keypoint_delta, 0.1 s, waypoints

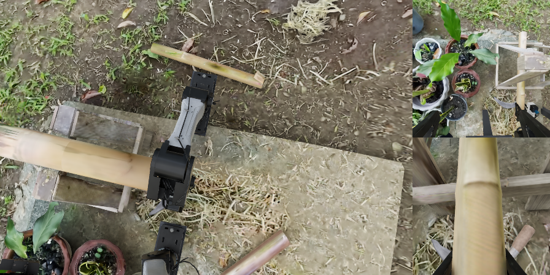R -194 1138 17, -66 75 6, 24 13 96, 49. L -401 667 -210, -46 88 10, 21 0 98, 95. Camera 1472, 0 99 15, 100 0 0

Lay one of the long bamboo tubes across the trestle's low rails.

R501504496518513536498503455 L500500500501500504499500496
